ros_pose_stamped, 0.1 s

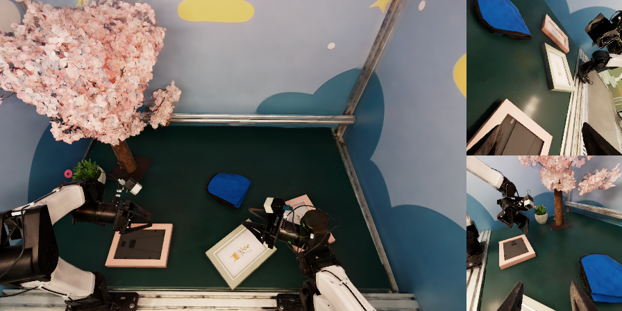R 200 -124 185, 40 91 -6, 90 -41 -13, 49. L 221 197 124, 6 -90 -43, -66 -36 66, 84. Camera -130 -75 868, 64 0 -77, 1 -100 0
right_pose: {position: {x: 0.2004, y: -0.1239, z: 0.1850}, orientation: {x: -0.636, y: -0.358, z: -0.548, w: 0.410}}
right_gripper: {position: 0.0489}
left_pose: {position: {x: 0.2211, y: 0.1972, z: 0.1242}, orientation: {x: 0.797, y: -0.282, z: 0.210, w: 0.492}}
left_gripper: {position: 0.0836}

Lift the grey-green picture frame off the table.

right_pose: {position: {x: 0.2122, y: -0.1224, z: 0.1618}, orientation: {x: -0.729, y: -0.241, z: -0.538, w: 0.347}}
right_gripper: {position: 0.0487}
left_pose: {position: {x: 0.2253, y: 0.1749, z: 0.1364}, orientation: {x: 0.784, y: -0.162, z: 0.202, w: 0.563}}
left_gripper: {position: 0.0841}
